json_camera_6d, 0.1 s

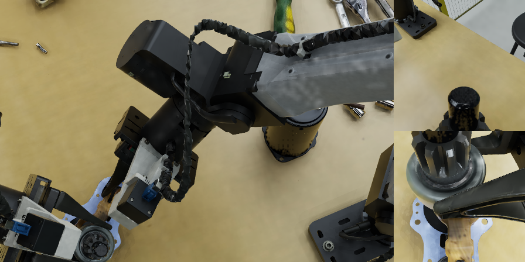R -94 72 710, -63 65 42, -77 -59 -24, 16. L -114 125 668, 87 37 33, -33 93 -17, 44. Camera 758, 0 -38 -93
{"right": {"position": [-0.094, 0.072, 0.710], "rotation": [-0.090, 0.475, -0.875, -0.767, -0.593, -0.244], "gripper": 0.016}, "left": {"position": [-0.114, 0.125, 0.668], "rotation": [0.373, -0.038, -0.927, -0.331, 0.928, -0.172], "gripper": 0.044}}

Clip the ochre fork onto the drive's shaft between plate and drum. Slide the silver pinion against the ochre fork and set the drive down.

{"right": {"position": [-0.088, 0.071, 0.707], "rotation": [-0.083, 0.475, -0.876, -0.779, -0.579, -0.240], "gripper": 0.000}, "left": {"position": [-0.112, 0.119, 0.664], "rotation": [0.354, -0.018, -0.935, -0.326, 0.935, -0.142], "gripper": 0.000}}
